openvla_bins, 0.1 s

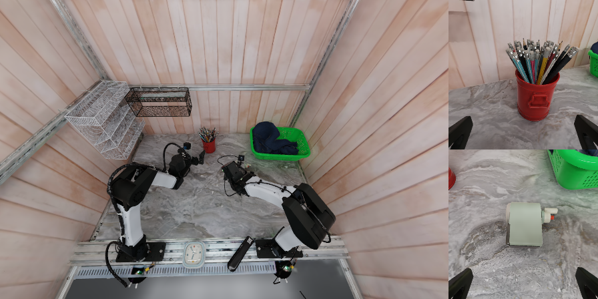R 83 134 798, 11 -10 99, 99 14 -9, 108. L -173 1 862, 33 -66 67, 94 25 -22, 107. Camera 799, 0 -62 -78

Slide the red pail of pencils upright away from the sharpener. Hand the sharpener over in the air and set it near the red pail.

128 128 128 128 128 128 255 130 127 129 128 129 130 254
